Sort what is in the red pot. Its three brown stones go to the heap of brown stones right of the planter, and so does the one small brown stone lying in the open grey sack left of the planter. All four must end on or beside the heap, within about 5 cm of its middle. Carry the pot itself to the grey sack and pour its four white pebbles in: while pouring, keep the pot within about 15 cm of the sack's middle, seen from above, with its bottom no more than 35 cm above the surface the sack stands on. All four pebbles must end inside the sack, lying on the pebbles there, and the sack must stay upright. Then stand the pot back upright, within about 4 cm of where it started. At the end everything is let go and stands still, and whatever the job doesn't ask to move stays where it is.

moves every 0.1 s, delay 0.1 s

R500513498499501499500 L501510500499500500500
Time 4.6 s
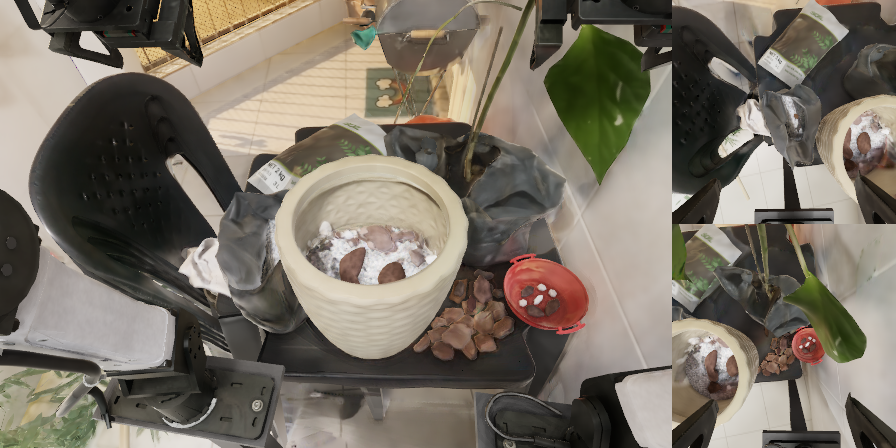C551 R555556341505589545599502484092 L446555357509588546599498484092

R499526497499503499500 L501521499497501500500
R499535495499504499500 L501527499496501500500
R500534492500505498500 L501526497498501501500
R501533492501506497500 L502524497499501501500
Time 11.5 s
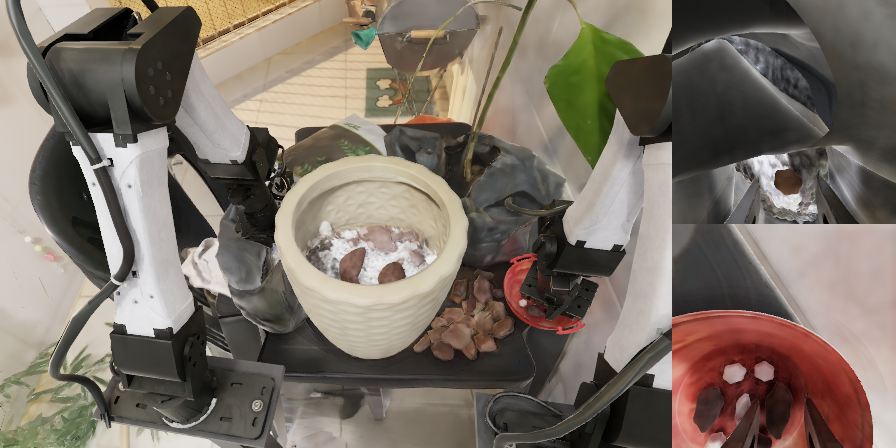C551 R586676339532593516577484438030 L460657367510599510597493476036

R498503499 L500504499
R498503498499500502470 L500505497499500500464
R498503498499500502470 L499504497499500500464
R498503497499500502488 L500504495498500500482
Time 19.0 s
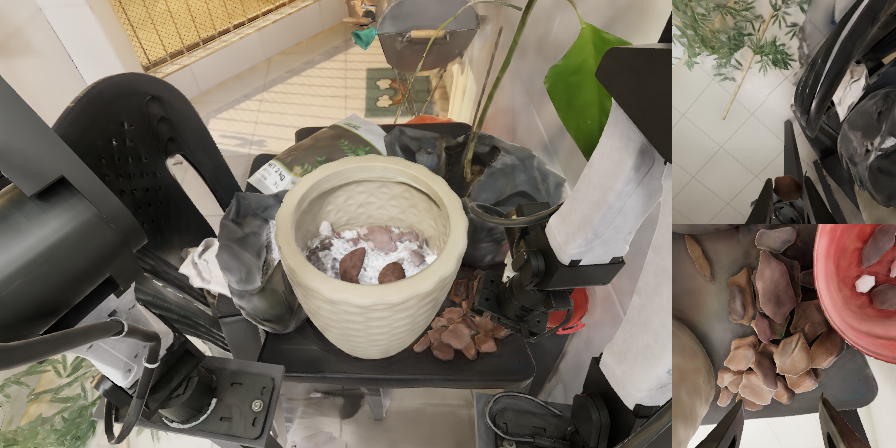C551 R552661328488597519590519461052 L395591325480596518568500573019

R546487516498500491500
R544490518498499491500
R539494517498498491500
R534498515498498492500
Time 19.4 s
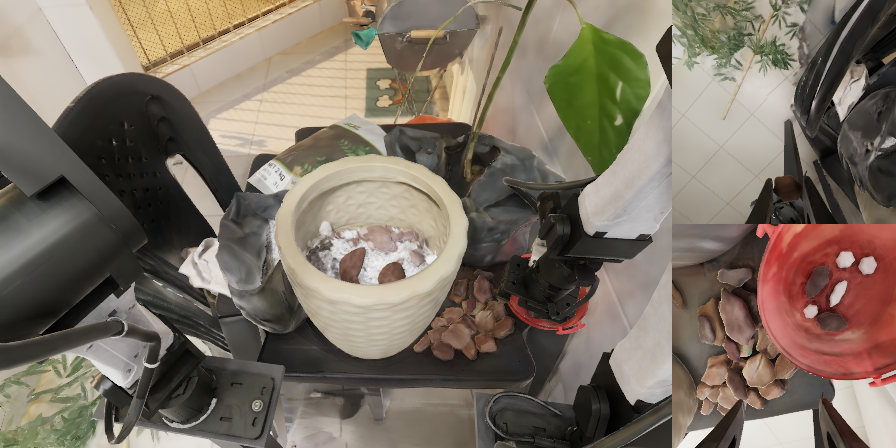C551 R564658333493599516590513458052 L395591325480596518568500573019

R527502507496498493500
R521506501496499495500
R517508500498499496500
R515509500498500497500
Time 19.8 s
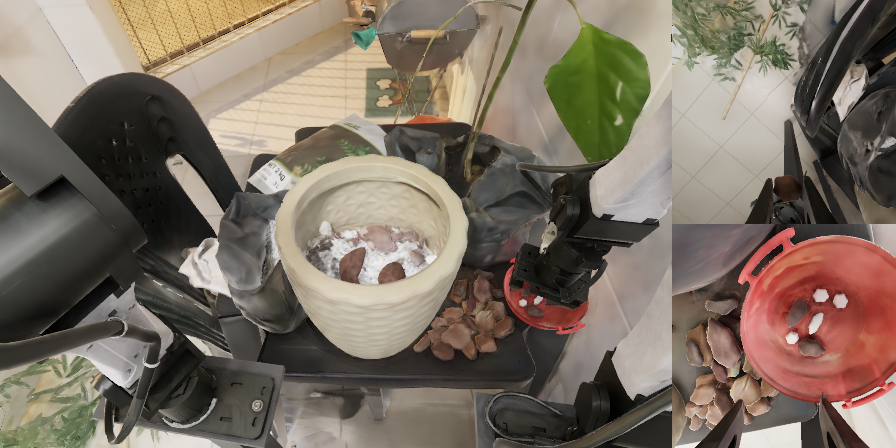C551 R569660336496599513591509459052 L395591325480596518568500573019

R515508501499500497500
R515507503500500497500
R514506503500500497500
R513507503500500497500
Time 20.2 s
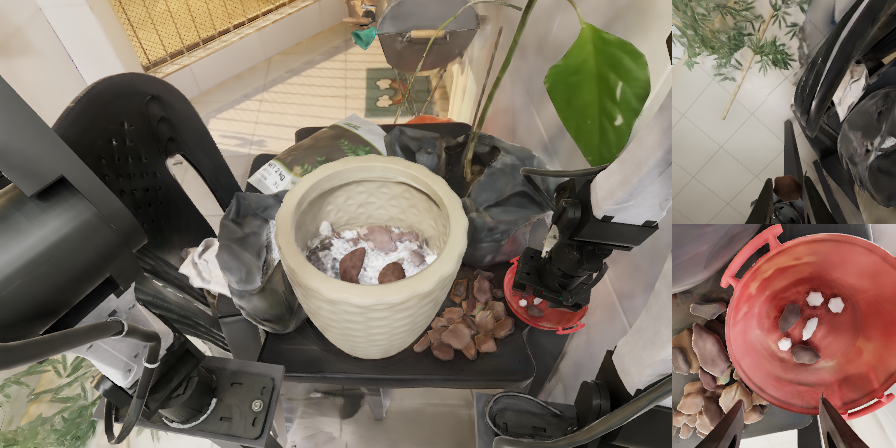C551 R570662336496599512591509459052 L395591325480596518568500573019

R512504502500500497500
R511502500500500497500
R510500500500500497500
R509500500
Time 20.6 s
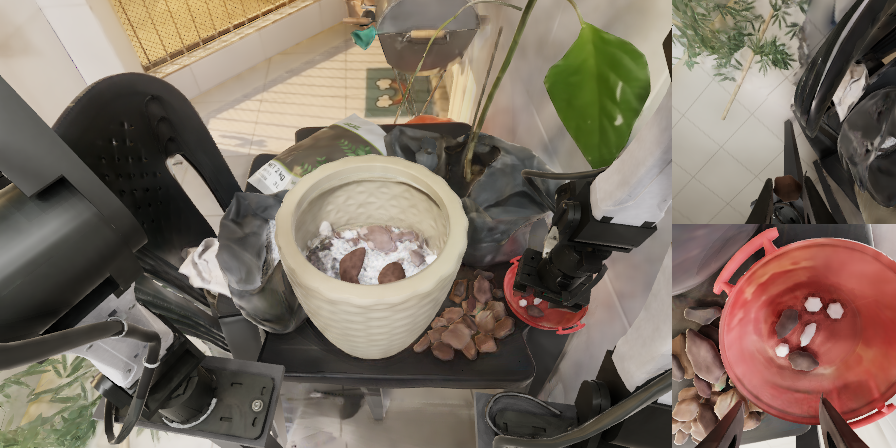C551 R571663337496599513591509460052 L395591325480596518568500573019

R509500499
R509500499
R508500500
R506500500
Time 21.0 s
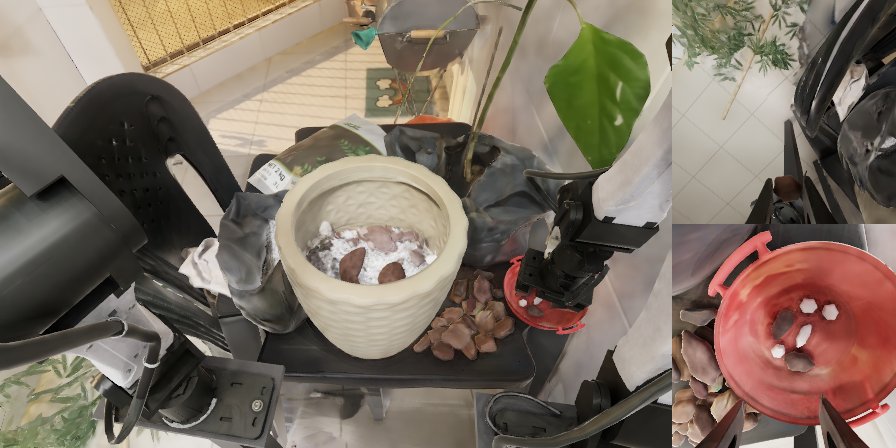C551 R572664336497599512591508459052 L395591325480596518568500573019

R503500501
hold
hold
hold
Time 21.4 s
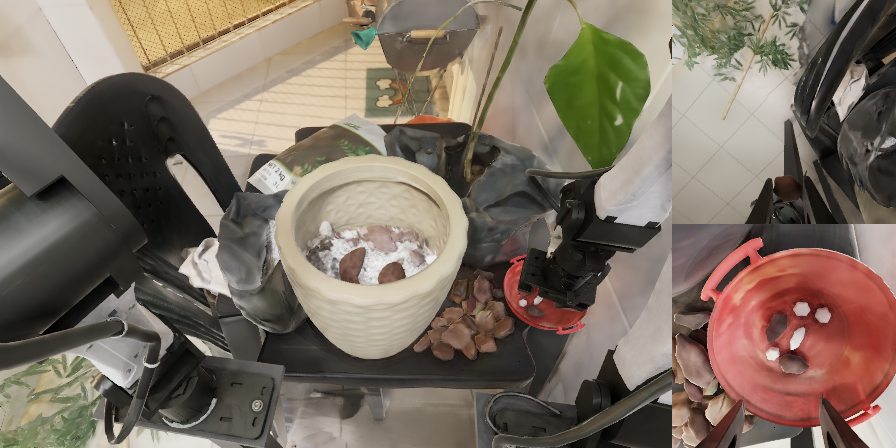C551 R573664337499599512591506459052 L395591325480596518568500573019

hold
R501511500
R503522501
R503527498
R502526496
R501520498
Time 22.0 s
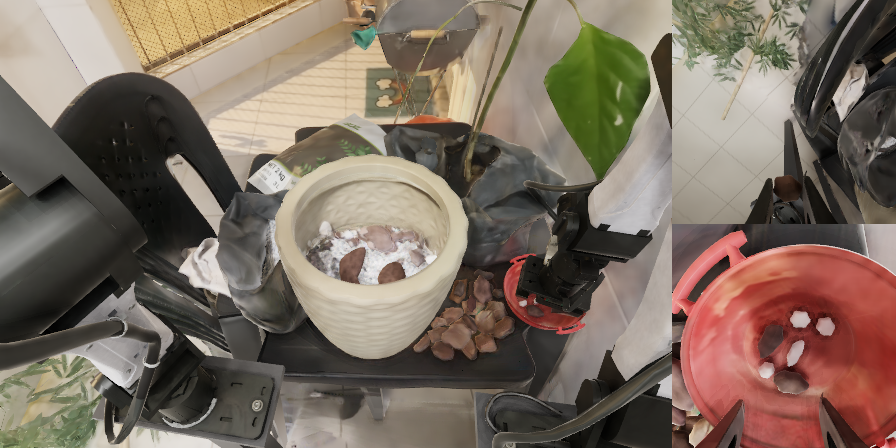C551 R575672337499599513591506459052 L395591325480596518568500573019

R500517498
R499512497
R499508497
R498505496
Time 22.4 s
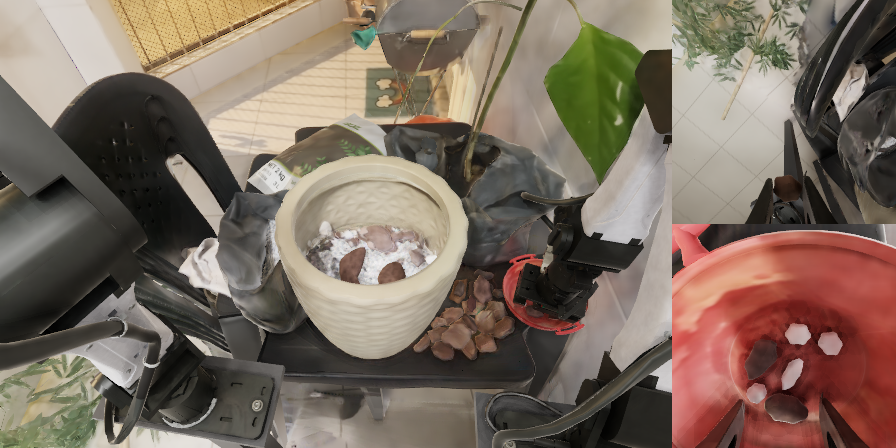C551 R575676337499599513591506459052 L395591325480596518568500573019

R498503496
R498502496499500501460
R498501496499500501460
R498501496499500501468
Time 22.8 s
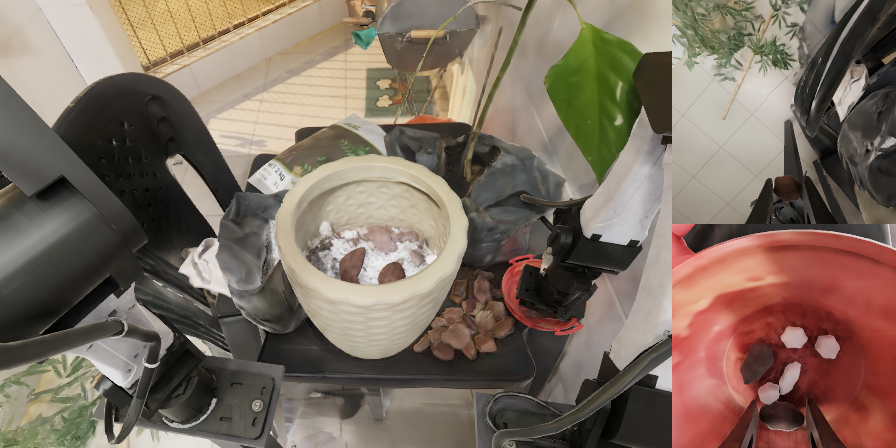C551 R575676337499599513591506459032 L395591325480596518568500573019

R498501497499500501469
R498501497499500501469
R498501497499500501469
R499497501501500500490
R500492505502500500490
R500488504
R500483504
R500473503
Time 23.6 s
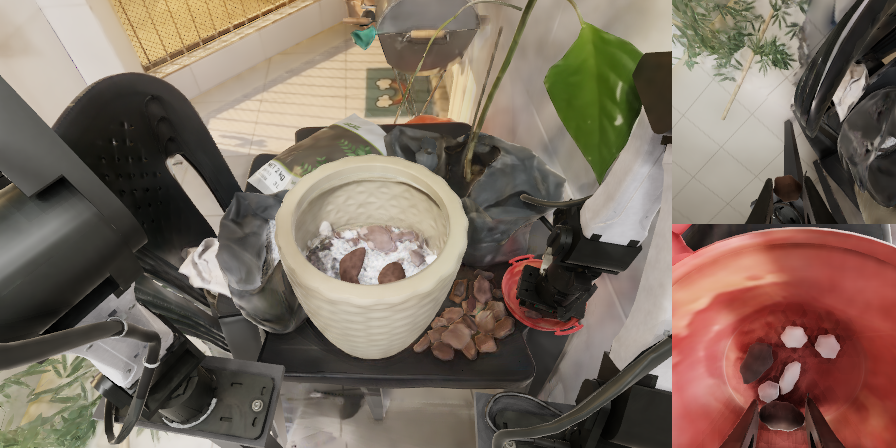C551 R575676337499599512591506459032 L395591325480596518568500573019

R500465502
R499461498502500500490
R498460494500500500490
R499472497
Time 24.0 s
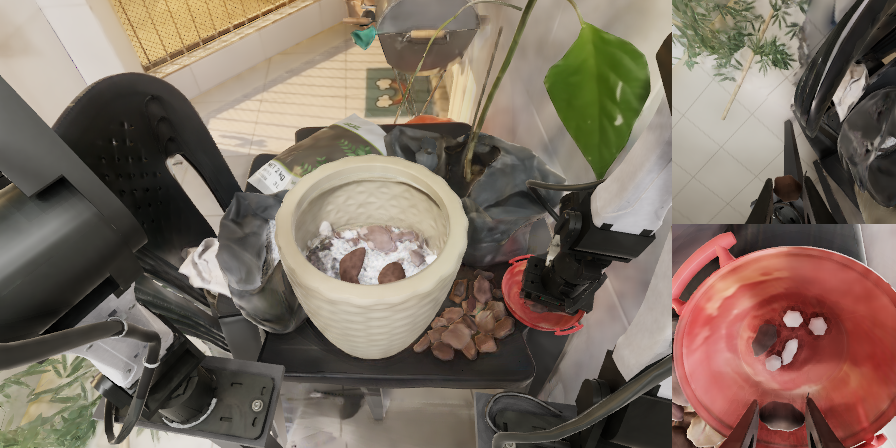C551 R575666335499599511591506459032 L395591325480596518568500573019

R500483501
R500492499
R499493498
R499493498
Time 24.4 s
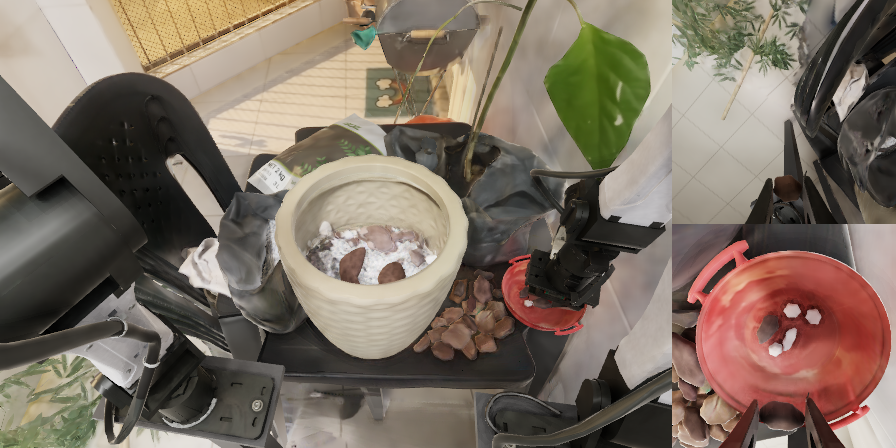C551 R575664336499599511591506459032 L395591325480596518568500573019

R499493498
R500494500
R500496501
hold
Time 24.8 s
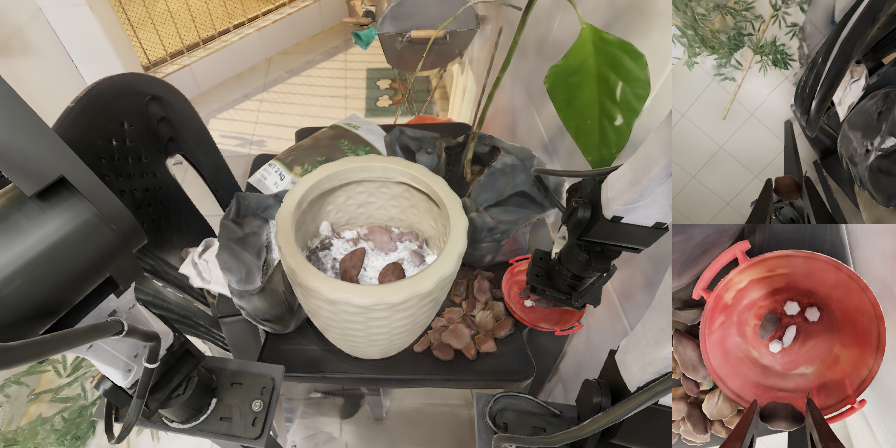C551 R575662335499599512591506459032 L395591325480596518568500573019

hold
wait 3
R490500496500501501490
R479499493501502502490
R467500490501503503490
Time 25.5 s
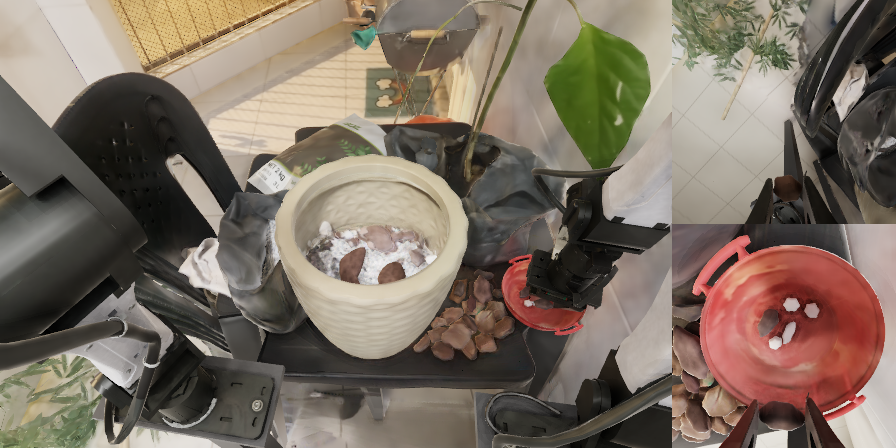C551 R573662333498599511591506459032 L395591325480596518568500573019

R459500491502504504490
R465500493502505504490
R465502493501506506490
R462504493502507506490
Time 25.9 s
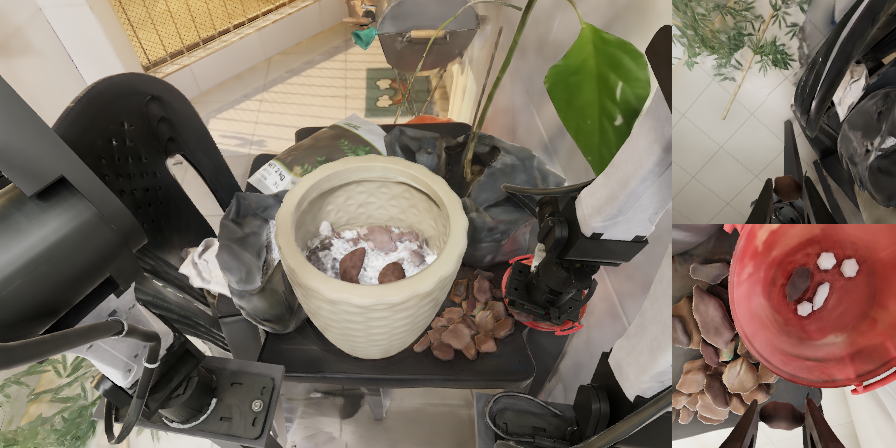C551 R563662329497599511591508458032 L395591325480596518568500573019

R463505493501506506490
R462507490500506507490
R462510491501507507490
R467516490500506507490
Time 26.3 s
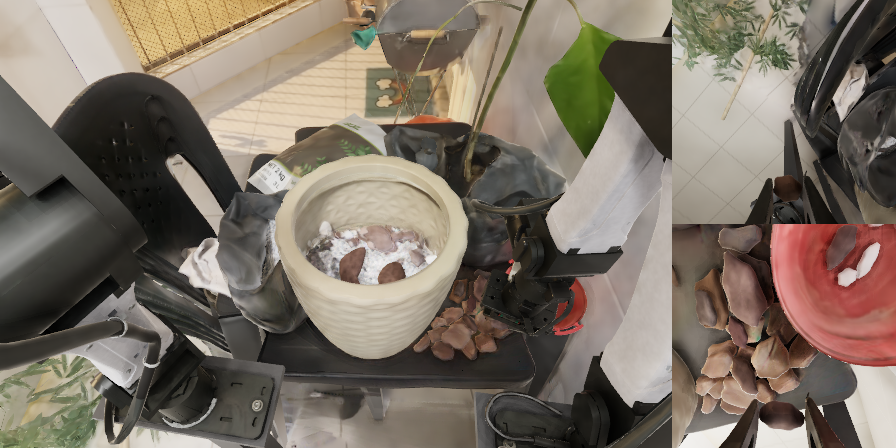C551 R551663327492598516589514456032 L395591325480596518568500573019

R476522487497506505490
R487523487495505503490
R492520489495503502490
R495515492496502502490
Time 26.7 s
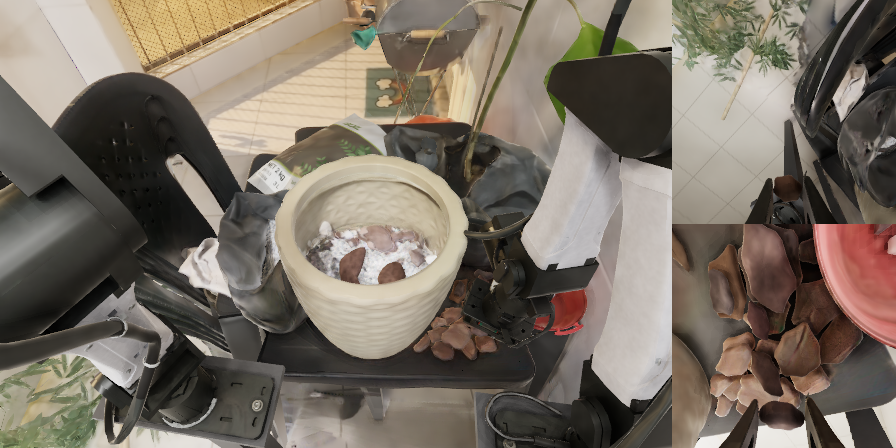C551 R547668325489598516586517453032 L395591325480596518568500573019

R495511494497501501490
R495508497498501501514
R495507497498500501509
R495507497498500501507
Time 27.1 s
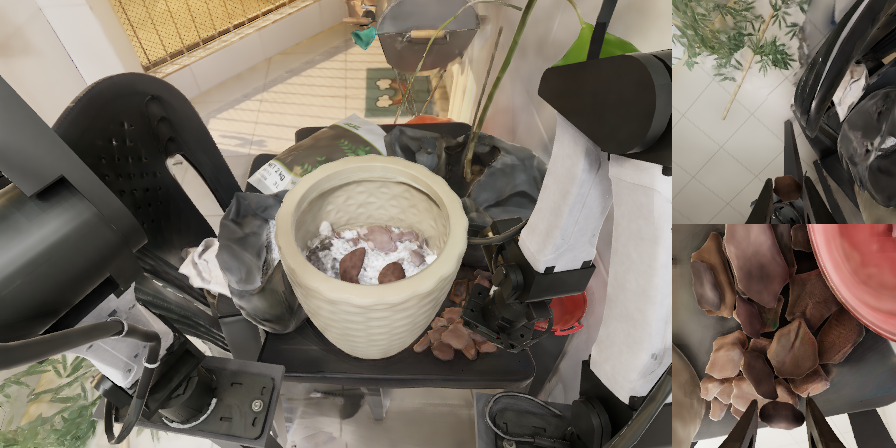C551 R546669324489598515586517452042 L395591325480596518568500573019

R495506498
R495506498
R496504500
R497502503
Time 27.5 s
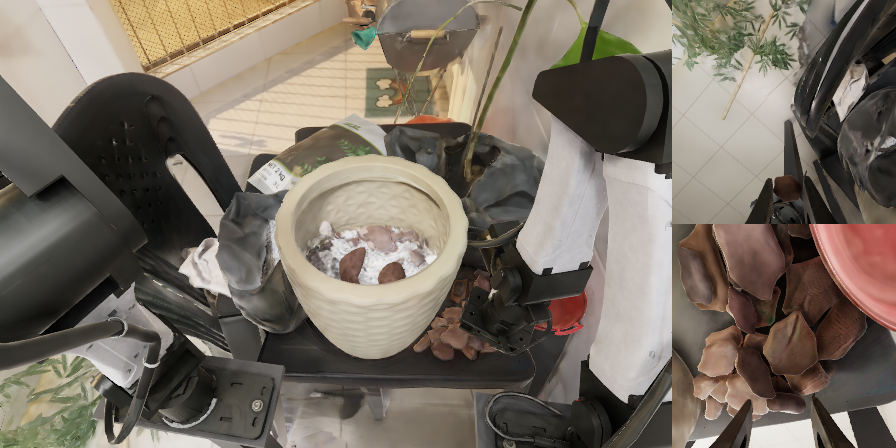C551 R546670323489599513586516451040 L395591325480596518568500573019

R497497508503500501500
R497493511504500501500
R498489507503500501500
R498485507503500501500
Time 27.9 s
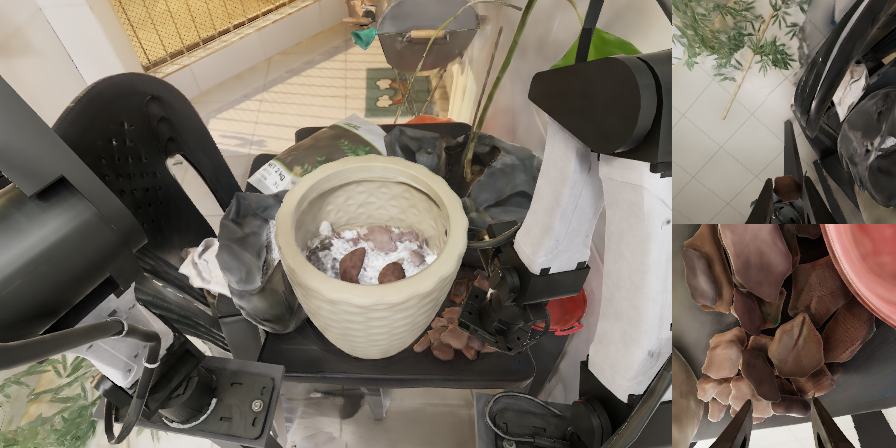C551 R545670324488598513586517451040 L395591325480596518568500573019

R502476506502501500500
R507471503501502498500
R518472514504505497487
R528476525507509495487
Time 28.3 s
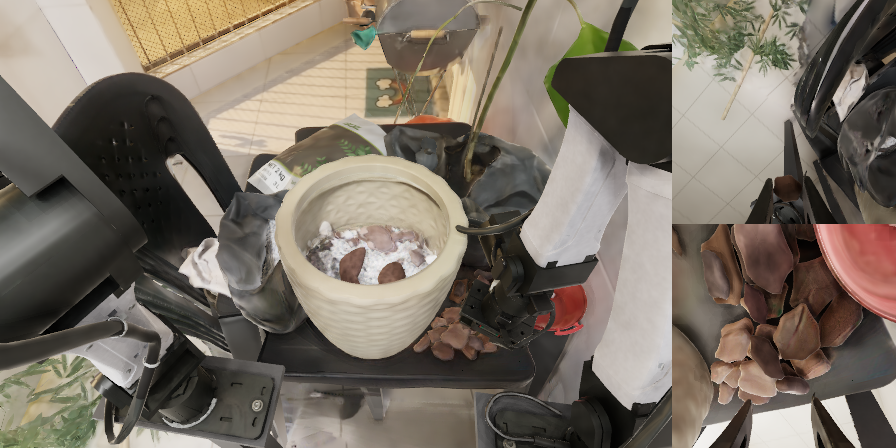C551 R545664324488599512585516451037 L395591325480596518568500573019

R536480531508512494494
R531484526507508494500
R533486527507508493500
R537488528507509492500
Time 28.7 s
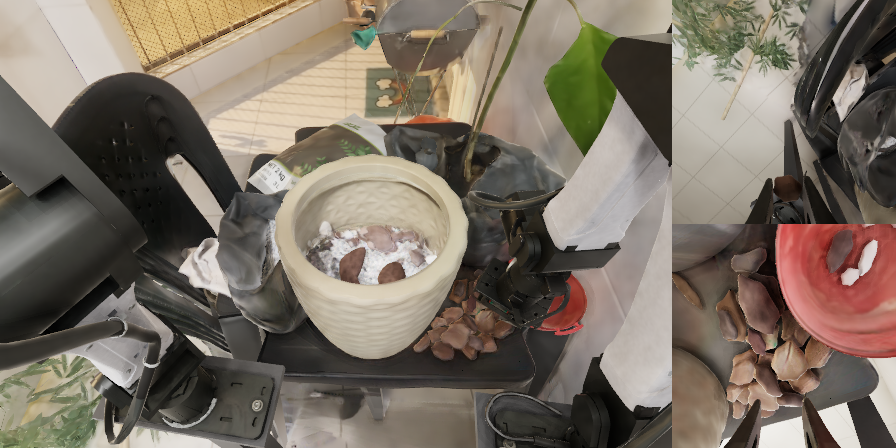C551 R553660331492598519579518442028 L395591325480596518568500573019

R543488532507510491500
R536491524505508492500
R534496520504506493500
R531501515502505493500
